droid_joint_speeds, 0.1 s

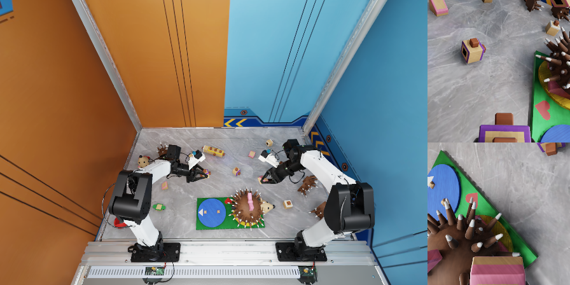R joints 4 91 68 -66 -40 -34, 268 -175 148, -3 63 -77, 61 -60 -52, 31. L joints -9 99 56 -23 60 43, 317 104 120, 6 -89 -45, -93 -22 31, 31. Camera -124 56 884, 65 0 -76, 0 -100 -1

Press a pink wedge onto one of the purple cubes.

[0.20, -0.12, -0.17, 0.34, -0.45, 0.10, 1.00, -0.25, 0.08, 0.33, -0.52, 0.25, 0.00, 1.00]
